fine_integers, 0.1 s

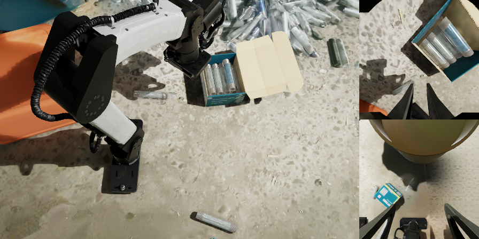R 277 -273 307, 44 0 -90, 1 -100 0, 94. L 158 445 102, 8 16 -98, 80 -60 -3, 26. Camera 145 1 750, -1 42 -91, 100 3 0
27744,-27320,30733,30604,209,7062,9400,15845,44492,10245,-27070,-13461,-2216,2555

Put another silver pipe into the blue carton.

27740,-27304,30739,30613,213,7069,9400,13582,43858,9547,-29134,-9337,-3087,2496
